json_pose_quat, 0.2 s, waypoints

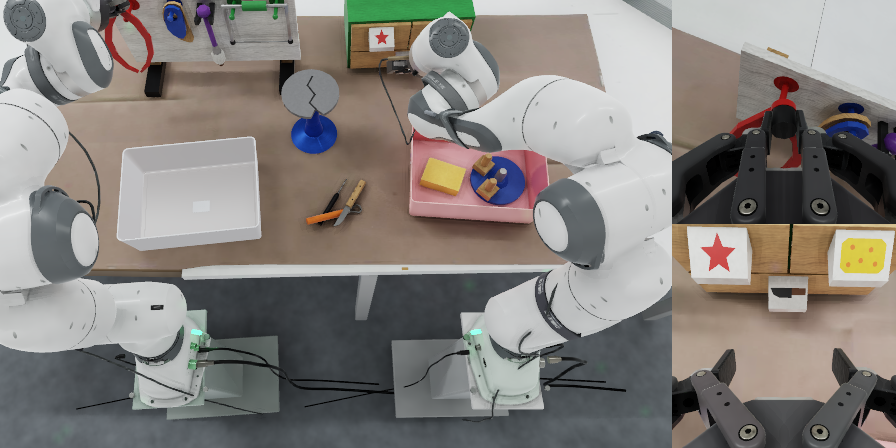R 603 -199 163, 53 2 -85, 6 -100 1, 88. L 646 476 311, 74 0 -67, 24 -93 27, 24. Camera -192 -12 1110, 38 1 -92, 0 -100 -1
{"right": {"position": [0.603, -0.199, 0.163], "rotation": [0.003, -0.961, -0.029, -0.276], "gripper": 0.088}, "left": {"position": [0.646, 0.476, 0.311], "rotation": [0.076, 0.897, 0.170, 0.400], "gripper": 0.024}}

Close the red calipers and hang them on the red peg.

{"right": {"position": [0.634, -0.206, 0.134], "rotation": [0.006, -0.959, -0.025, -0.281], "gripper": 0.087}, "left": {"rotation": [0.079, 0.896, 0.172, 0.401], "gripper": 0.000}}
